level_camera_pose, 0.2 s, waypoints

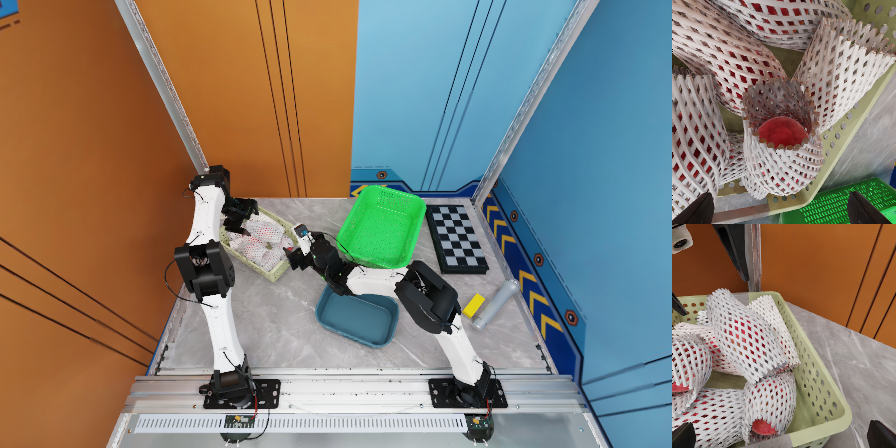R -129 736 548, -61 23 76, 77 -7 64, 95. L -292 723 616, 28 93 25, 27 -33 90, 77. Camera 879, 0 76 65, 100 0 0
R468684387439523576577493564095 L427681404528593525527467590077

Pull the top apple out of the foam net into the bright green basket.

R467684388439523576576492564094 L426682405529592526524467591076
